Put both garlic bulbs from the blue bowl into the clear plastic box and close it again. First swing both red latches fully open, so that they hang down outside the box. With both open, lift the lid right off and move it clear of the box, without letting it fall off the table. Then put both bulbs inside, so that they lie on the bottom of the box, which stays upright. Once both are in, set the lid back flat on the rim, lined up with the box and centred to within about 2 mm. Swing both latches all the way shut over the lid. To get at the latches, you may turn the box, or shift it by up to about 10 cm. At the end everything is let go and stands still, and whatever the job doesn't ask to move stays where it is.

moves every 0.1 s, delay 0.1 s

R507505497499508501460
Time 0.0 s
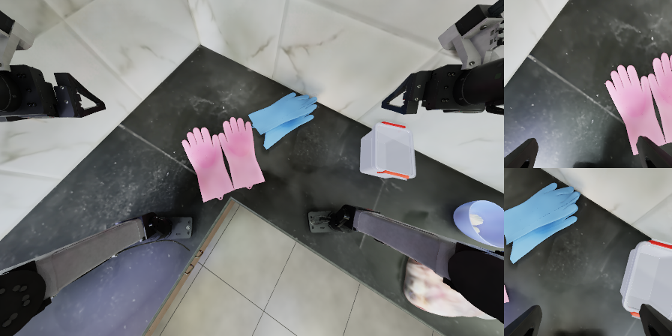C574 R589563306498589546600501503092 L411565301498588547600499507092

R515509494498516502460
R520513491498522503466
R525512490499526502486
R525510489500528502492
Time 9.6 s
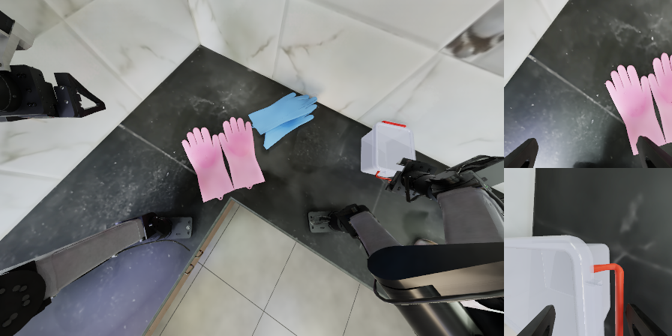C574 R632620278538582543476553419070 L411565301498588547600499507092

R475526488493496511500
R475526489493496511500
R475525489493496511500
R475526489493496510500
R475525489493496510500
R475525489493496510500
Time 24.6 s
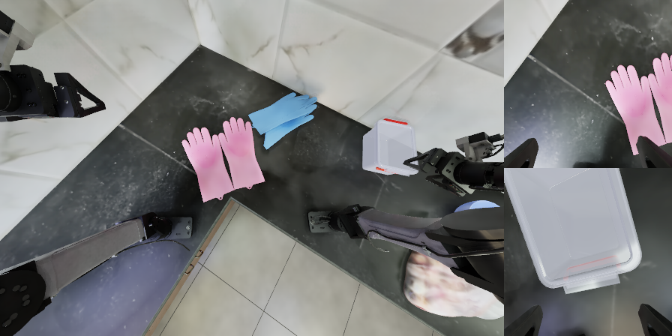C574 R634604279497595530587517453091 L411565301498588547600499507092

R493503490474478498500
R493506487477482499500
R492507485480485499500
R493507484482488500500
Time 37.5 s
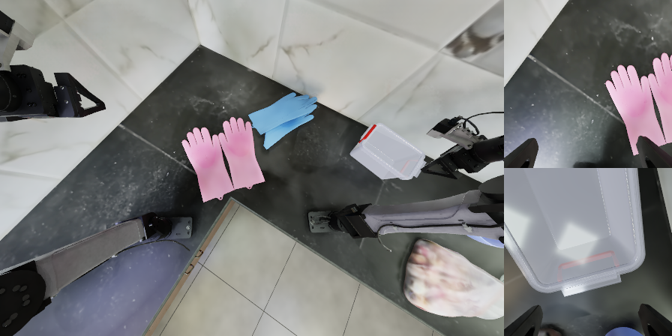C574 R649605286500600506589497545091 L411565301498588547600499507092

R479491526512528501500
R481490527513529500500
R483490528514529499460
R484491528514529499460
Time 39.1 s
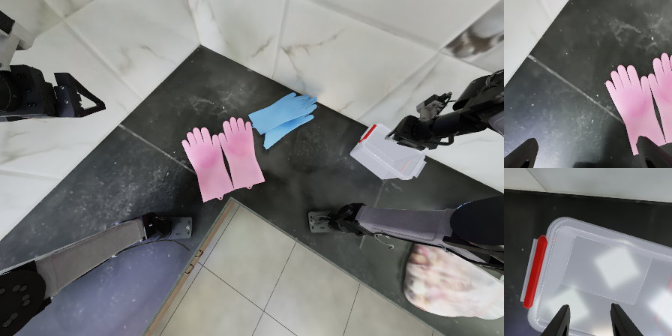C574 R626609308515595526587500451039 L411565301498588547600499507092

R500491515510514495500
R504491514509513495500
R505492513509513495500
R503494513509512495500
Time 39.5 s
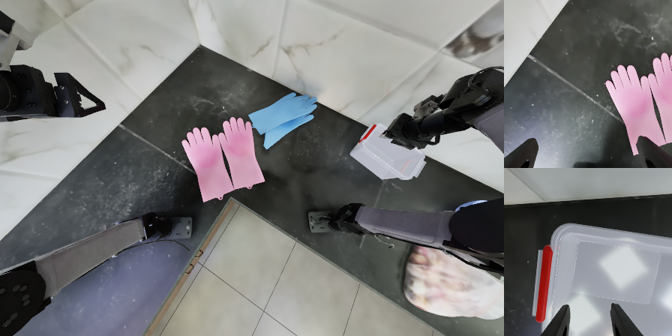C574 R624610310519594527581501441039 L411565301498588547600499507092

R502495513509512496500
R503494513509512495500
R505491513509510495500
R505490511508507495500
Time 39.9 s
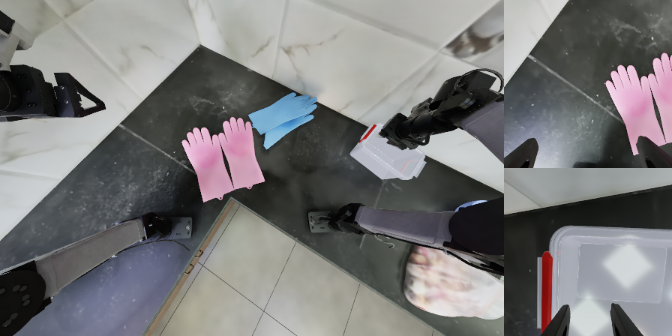C574 R622612311522594527575502433039 L411565301498588547600499507092

R506488510507505495500
R506487509506503495500
R505488509506502495500
R505488509506501495500
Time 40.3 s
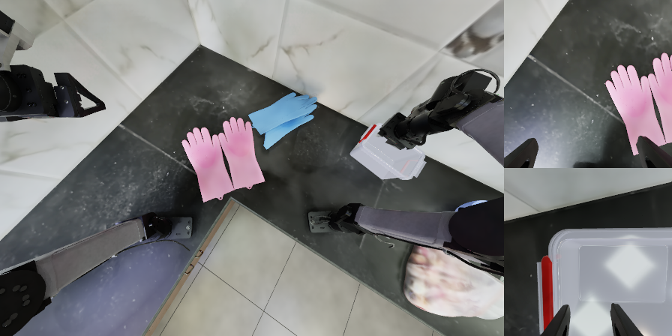C574 R623612312523593528572503431039 L411565301498588547600499507092

R504489508505501496500
R503492505503500497500
R502497502
R501498501
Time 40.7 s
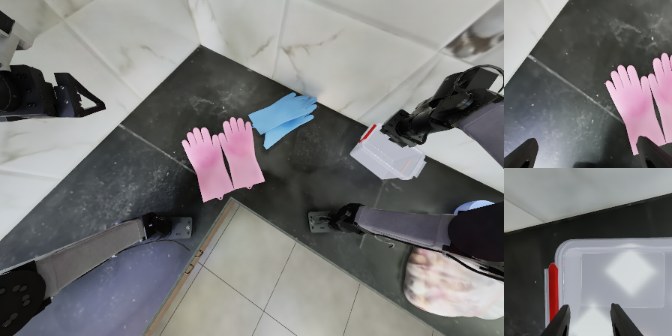C574 R624610313527591531572503431039 L411565301498588547600499507092

hold
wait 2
R499504502
R498509504
R498513504
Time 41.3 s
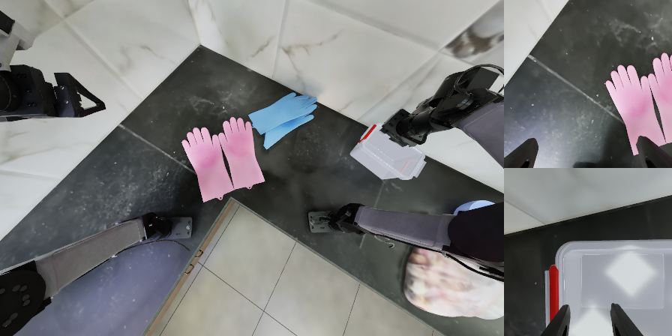C574 R624609314528590533572503431039 L411565301498588547600499507092

R498517501
R499517500
R500516500
R498518498497500503500
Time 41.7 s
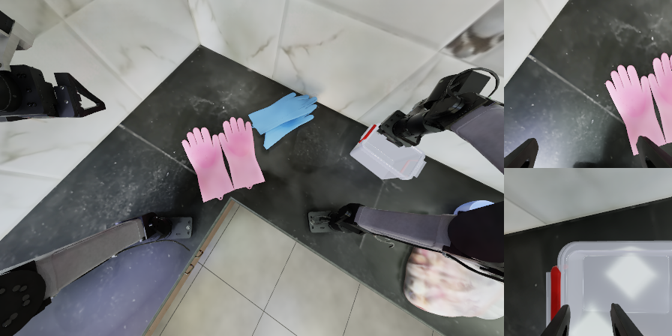C574 R623612314528590534573503431039 L411565301498588547600499507092

R496520495495500504500
R495522493494500505500
R495521493494500505500
R494522492494500505500
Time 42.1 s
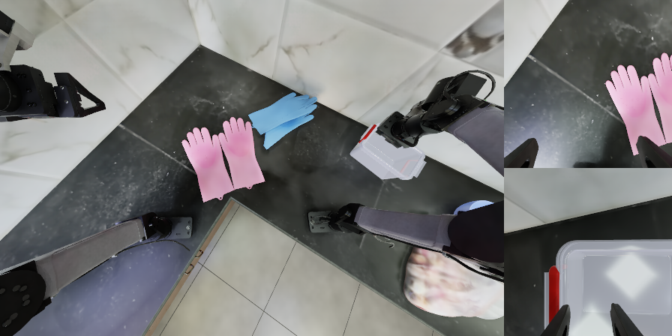C574 R623613314528590533573503431039 L411565301498588547600499507092

R493522492493500506500
R493523491493500506500
R493523491492500506500
R492522491493500506500
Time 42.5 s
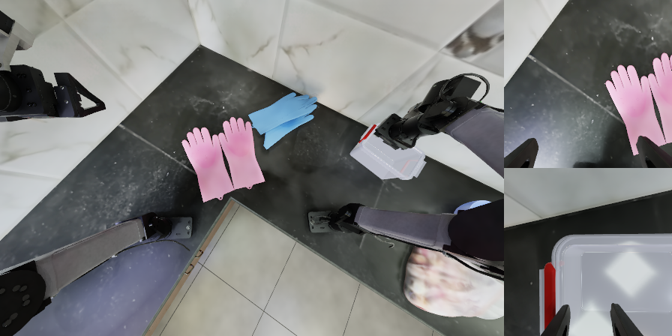C574 R623614313527591532573502431039 L411565301498588547600499507092

R492522491493500506500
R492522491493500506500
R492522491493500506500
R493521491493500506500
R493521491493500506500
R492521491493500506500
R493521491493500506500
R493521491493500506500
R489521490493500506500
R486520489493500506500
R485520490493500506505
R484520491493500506505
R483520491492499506512
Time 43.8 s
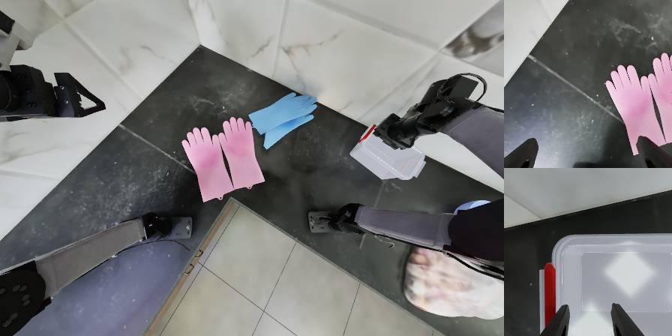C574 R622615314528591531572502431043 L411565301498588547600499507092

R483521491492499506509
R484522491488499502514
R485523490484500498509
R486525491481499494512
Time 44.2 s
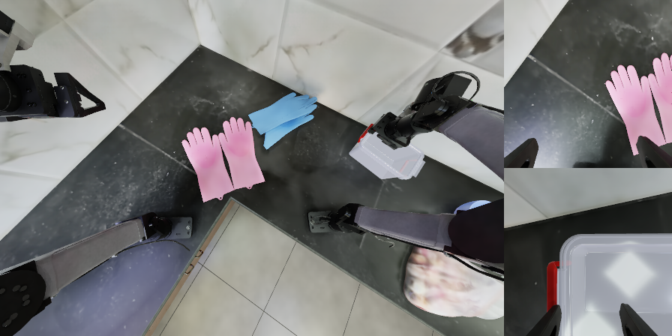C574 R619615316531590531573498432061 L411565301498588547600499507092

R490526489479500492507
R493526486478501492508
R493526486478501493500
R494527486478502493506
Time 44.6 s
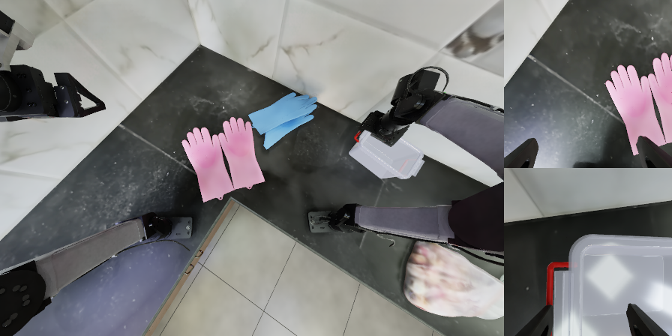C574 R618617318544587521572479434071 L411565301498588547600499507092

R494527485479502493500
R494526485481502495506
R494525485482502497500
R494524485485502501500
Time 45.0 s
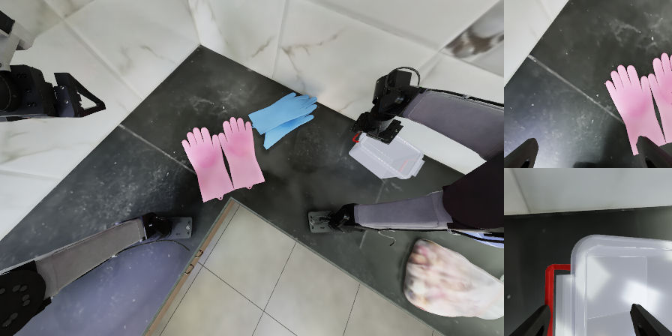C574 R618619318556582511568462437078 L411565301498588547600499507092

R494522485487502504500
R493521486490502506500
R491521486491502508500
R491521486491502508508
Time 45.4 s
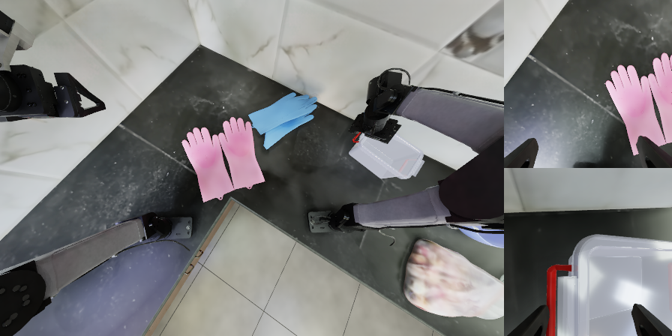C574 R618619318558581509567459438078 L411565301498588547600499507092

R492521486491502508508
R492521486491501508505
R492520486491501507500
R491520487491501507500
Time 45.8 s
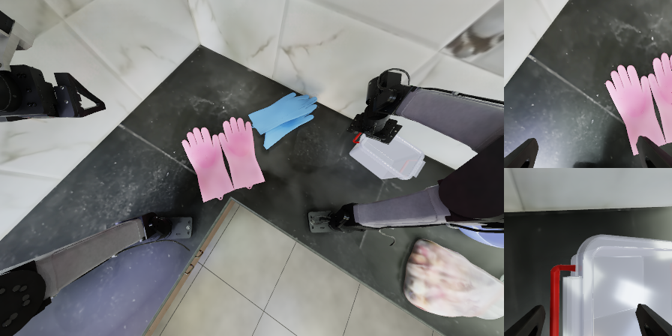C574 R618619318558581508566459438086 L411565301498588547600499507092

R491520486491501507500
R492519487491501507500
R492519487491501508500
R492519486491501508500
R492519487492501507500
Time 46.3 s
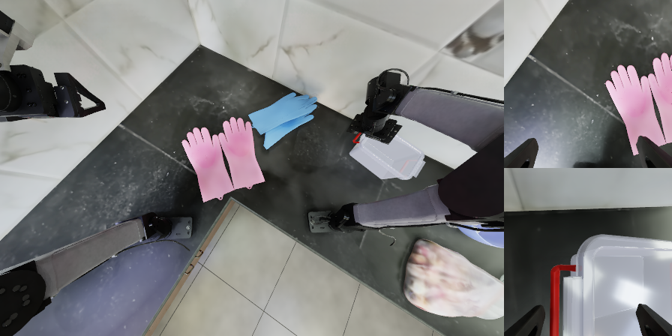C574 R618620318558581508566458438086 L411565301498588547600499507092

R491519487492501507500
R491519487492501508500
R491519487492501507500
R491519487492501507500
R491519491492501507500
R491520494491502507500
R492521493490502505500
R492521492489502503500
R491520491491501505500
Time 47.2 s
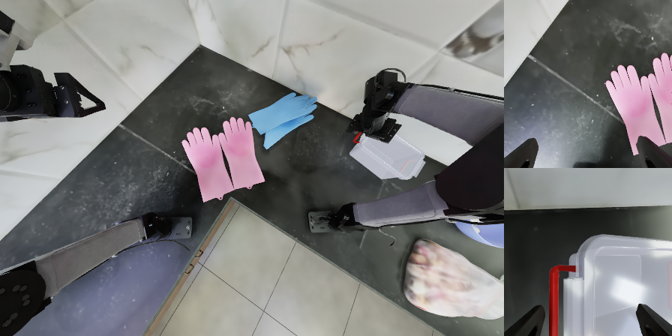C574 R618620318560580504564454439087 L411565301498588547600499507092

R491520490493501506500
R490519490494501508494
R490519490494501508494
R491520489493501506492
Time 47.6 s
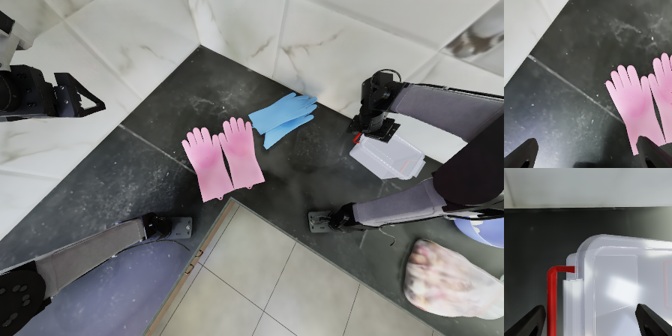C574 R618620318562579502563452439084 L411565301498588547600499507092

R491522489491501504493
R492524487487501500494
R494525486484502498495
R496525484483503497492
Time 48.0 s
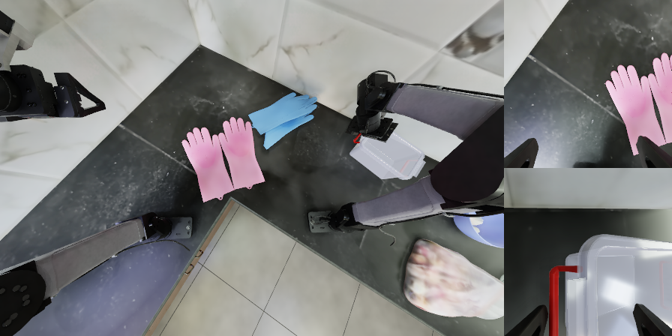C574 R618621318567574499560445443080 L411565301498588547600499507092

R497525484483503497494
R496525484484503498489
R496524484484504498490
R496525484485505499489
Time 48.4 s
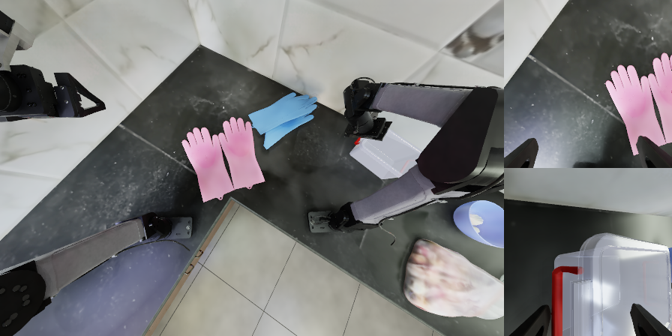C574 R619622317577562490551429452073 L411565301498588547600499507092

R494525487487506500491
R492525489492506504493
R491526490495505507500
R491525490496505509500
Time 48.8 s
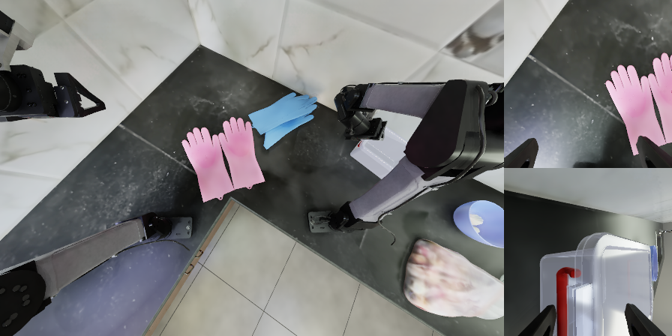C574 R620622316582554484544421457066 L411565301498588547600499507092

R491525490496505510500
R491525490497505510500
R491526490497505510500
R491526490496505510500
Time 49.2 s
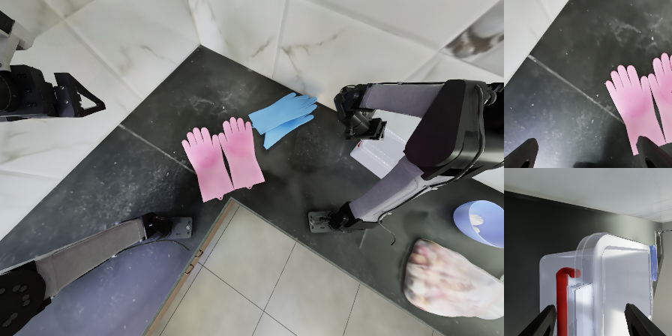C574 R621622316583554484543421457065 L411565301498588547600499507092

R491526490496505510500
R491525490497504510500
R490525491496504510500
R490525491496504510500
R491525490496504510500
R491525490496505510500
R495510495498502505500
R500495500500500500500
R500496500
R499498500
R499499500
R499500500
R499500500500500501520
R499500500500500501520
R500499500500500501512
R501497500
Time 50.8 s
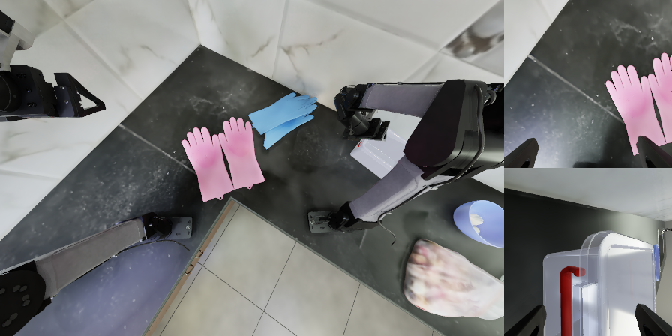C574 R620623316581556484545422456085 L411565301498588547600499507092

R501496500
R502496500
R501496500
R501496500
R502496500
R502496500
R501496500
R501496500
R501496500
R501496500
R501497500
R501497500
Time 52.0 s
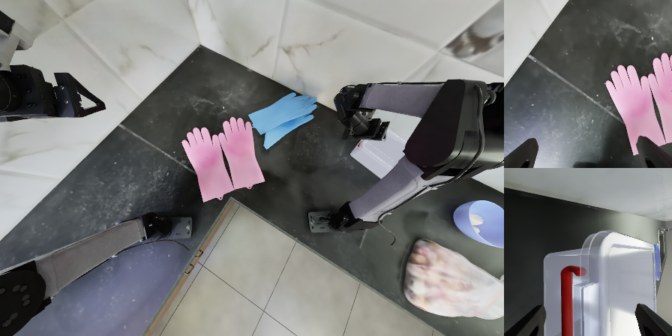C574 R620623316581556484545422456085 L411565301498588547600499507092

R501497500
R500498500
hold
hold
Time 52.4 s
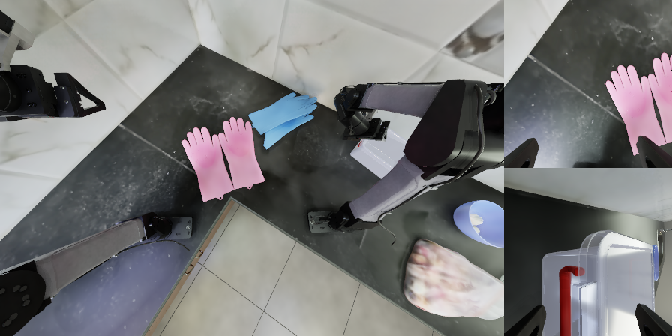C574 R620623316582555483545421457085 L411565301498588547600499507092

hold
hold
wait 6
R495496501
R489492502
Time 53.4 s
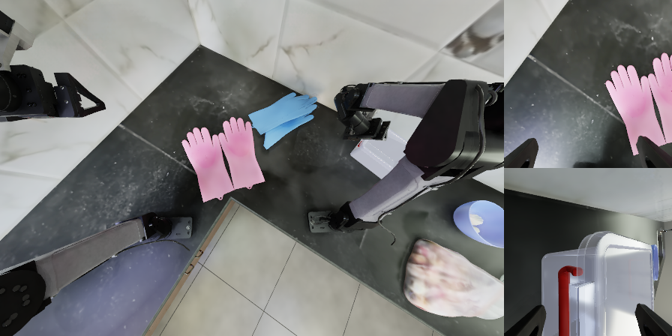C574 R620622316582555483545421457085 L411565301498588547600499507092

R481487503
R475485503
R476480501497496505507
R480476498494491510507
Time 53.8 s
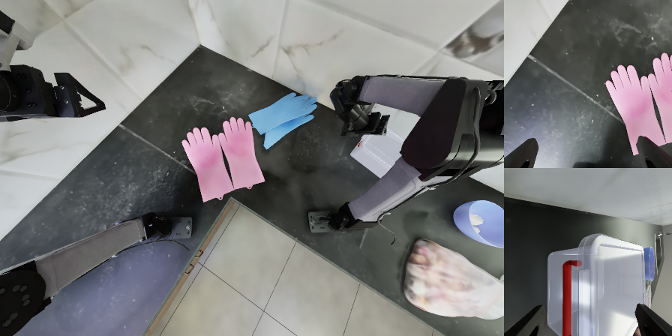C574 R614616319583555487546421458088 L411565301498588547600499507092

R486472493492487514500
R488468493490483517500
R494472490488481518500
R500479486486479519500
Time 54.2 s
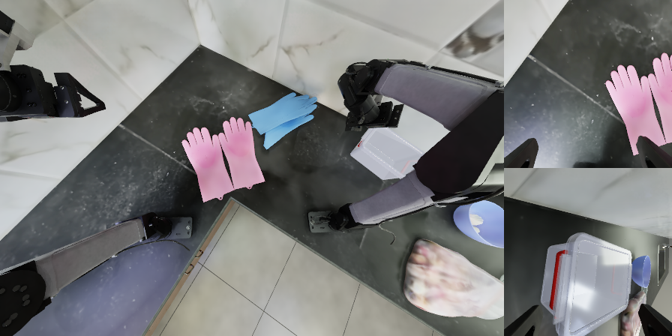C574 R611603318577564497559426468091 L411565301498588547600499507092

R508487482485478520500
R514493479485477520500
R517503478486476520500
R517510482487475521500
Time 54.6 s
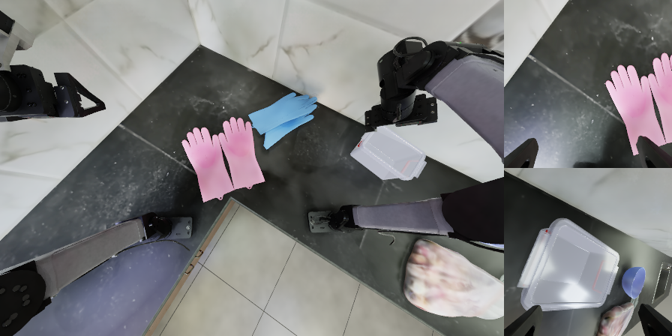C574 R617593309567575501574434488091 L411565301498588547600499507092

R517514486489474521500
R517515490491473521500
R517516492492472521500
R517517493493471521500
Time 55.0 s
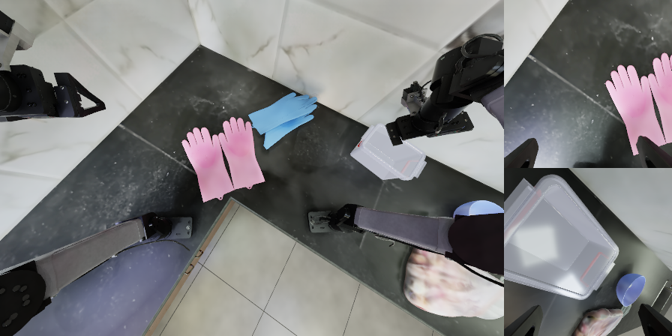C574 R626593299552585500585448509091 L411565301498588547600499507092

R517517494495471522500
R518515496496470522500
R518514497497470521500
R519514498497470521500
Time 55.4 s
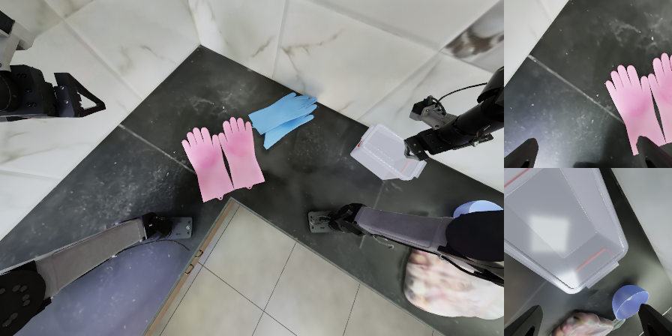C574 R636594291537593501588464530091 L411565301498588547600499507092

R518520496496470523500
R518523494495471524500
R518524493496472523500
R515524495497473522500
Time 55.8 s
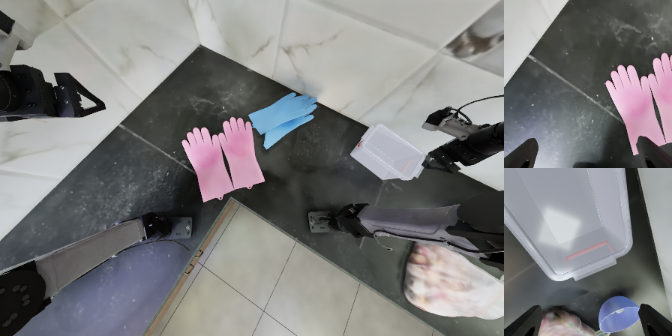C574 R645597285520598499584483551091 L411565301498588547600499507092

R508521499499478519500
R504522501500483516500
R501522502502488513500
R502523502503491511500
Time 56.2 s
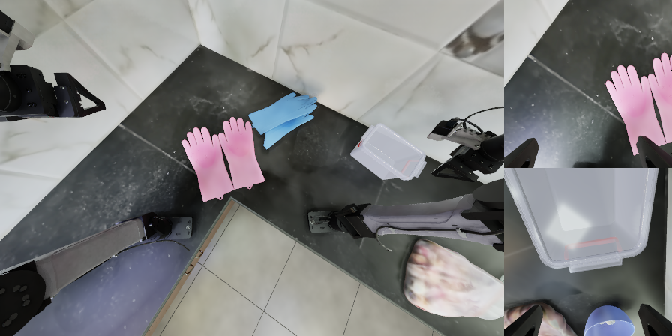C574 R650600281510599496576495565091 L411565301498588547600499507092

R503522503503494510500
R503522505503495510500
R503522506503496509500
R504521506504497509500
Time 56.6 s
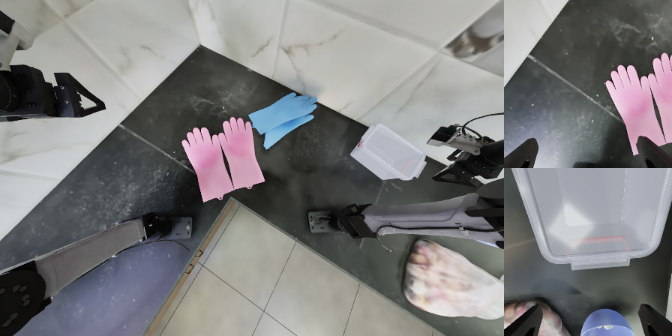C574 R651603279506600494573499568091 L411565301498588547600499507092

R504519506504497508500
R505519507504497508500
R503518509505498507500
R502516510505498507500
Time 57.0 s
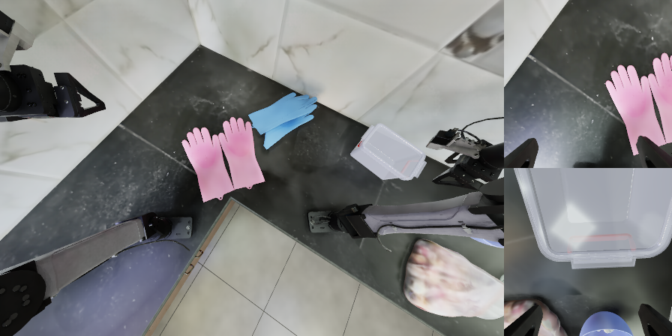C574 R653604278505600493572501570091 L411565301498588547600499507092

R500515510505499506500
R500514511505500506500
R500514511505500506500
R500515511505500506500
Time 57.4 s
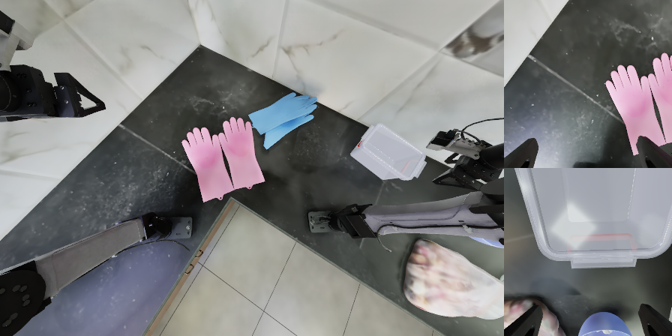C574 R653605278504600494571502570091 L411565301498588547600499507092

R500512510505500505500
R501507508504500503500
R501503506503500501500
R501501503
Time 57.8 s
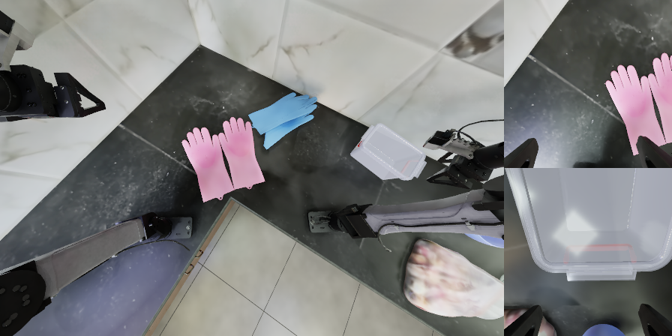C574 R652608280499600497571503570091 L411565301498588547600499507092

hold
hold
hold
hold
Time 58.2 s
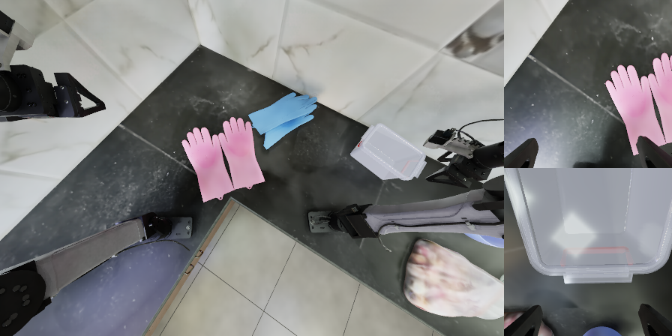C574 R653608280499600498571502570091 L411565301498588547600499507092

R502508499
R503515499500499500500
R503516498
R500519499
R499518500499498501500
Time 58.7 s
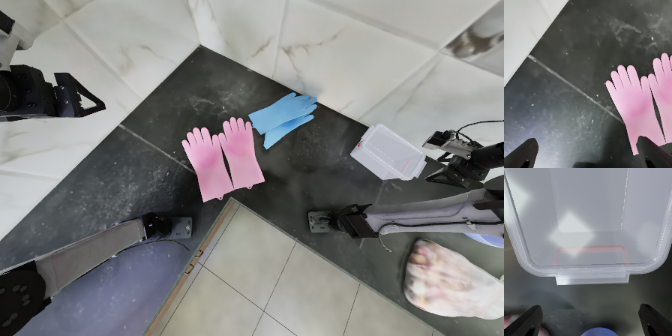C574 R655610281500600499571501571091 L411565301498588547600499507092

R498518501
R497517501
R496514500
R494512502
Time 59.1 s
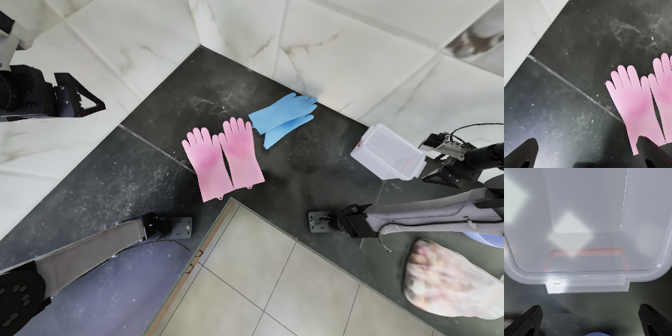C574 R656614281501600499570500571091 L411565301498588547600499507092

R491511504498498502500
R490511504498498502500
R490510502498499503500
R490509501498499503500
